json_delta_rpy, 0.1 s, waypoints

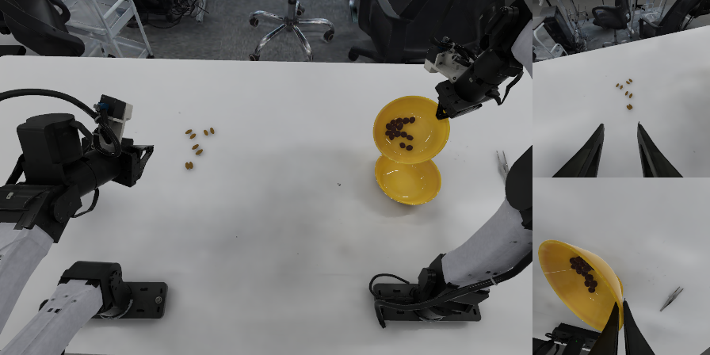R 356 -363 169, 15 5 -99, 38 -92 1, 4. L 262 257 184, 76 -28 -59, -35 -94 0, 40. Camera -81 2 715, 46 1 -89, 1 -100 -1

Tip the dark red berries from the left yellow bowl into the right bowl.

{"right": {"position": {"x": 0.5, "y": -40.8, "z": 4.5}, "rotation": {"roll": -2.0, "pitch": 0.6, "yaw": 2.8}, "grip": 0.00}, "left": {"position": {"x": -0.8, "y": 0.1, "z": -0.3}, "rotation": {"roll": 0.2, "pitch": 0.3, "yaw": 0.0}}}
